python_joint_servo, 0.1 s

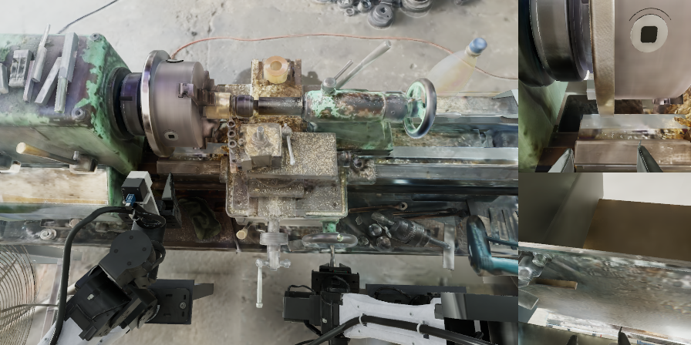R joints 88 99 36 -38 29 -90, 89 -127 893, 48 -17 -86, 3 98 -18, 22. L joints -38 22 14 -9 -37 -10, 241 252 1103, 97 0 -23, 0 -100 1, 39. Camera 63 45 1709, 31 2 -95, 2 -100 -1
right.servo_j([1.540, 1.728, 0.634, -0.668, 0.513, -1.564])
right.gripper.move(0.022)
left.servo_j([-0.662, 0.385, 0.249, -0.159, -0.638, -0.175])
left.gripper.move(0.039)

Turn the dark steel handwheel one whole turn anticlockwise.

right.servo_j([1.539, 1.821, 0.711, -0.972, 0.545, -1.559])
left.gripper.move(0.040)
